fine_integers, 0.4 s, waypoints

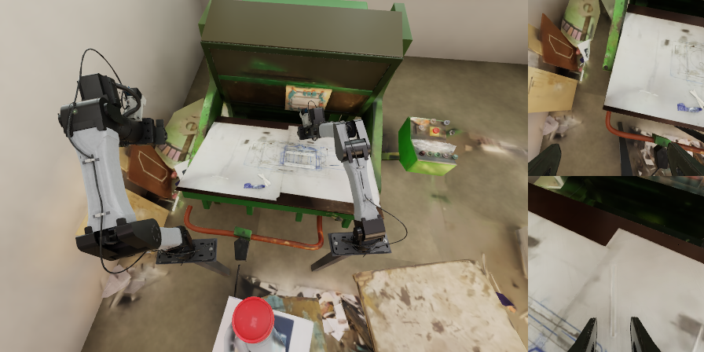R 598 -187 49, 55 27 -79, 27 -95 -14, 29. L 277 357 479, 48 0 -88, 1 -100 0, 92. Camera -149 30 1021, 46 -1 -89, -4 -100 -1
59822,-18654,4908,-27637,-3170,-9044,2906,27737,35674,47858,30428,188,7766,9220

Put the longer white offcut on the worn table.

60749,-17423,-981,-27900,-3050,-8907,3016,27748,35676,47879,30425,188,7782,9220
